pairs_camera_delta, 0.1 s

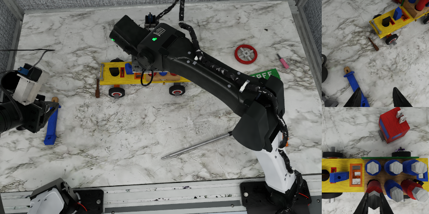R -27 -138 733, -1 -14 99, 100 -2 1, 16. L -292 -11 633, 32 -26 91, 88 43 -19, 43. Camera 790, -1 -38 -93

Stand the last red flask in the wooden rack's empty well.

R: position x=+0 y=+1 z=+6 rotation rx=-0.4 ry=+0.1 rz=+0.2 grip=-16 | L: position x=+0 y=+0 z=+0 rotation rx=-0.1 ry=-0.1 rz=+0.0
